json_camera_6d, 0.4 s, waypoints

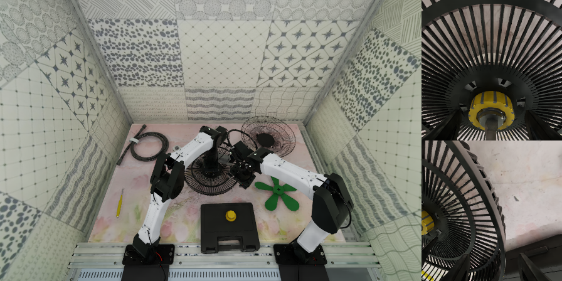R 115 184 840, -23 51 83, 77 62 -17, 54. L 1 133 918, 0 62 78, 2 78 -62, 74. Camera 875, 1 -63 -78
{"right": {"position": [0.115, 0.184, 0.840], "rotation": [0.598, -0.600, 0.532, 0.769, 0.617, -0.168], "gripper": 0.054}, "left": {"position": [0.001, 0.133, 0.918], "rotation": [1.000, -0.010, 0.013, 0.016, 0.782, -0.624], "gripper": 0.074}}

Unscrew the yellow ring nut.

{"right": {"position": [0.116, 0.183, 0.841], "rotation": [0.613, -0.611, 0.501, 0.763, 0.623, -0.174], "gripper": 0.053}, "left": {"position": [0.000, 0.133, 0.918], "rotation": [1.000, -0.010, 0.013, 0.015, 0.781, -0.624], "gripper": 0.075}}
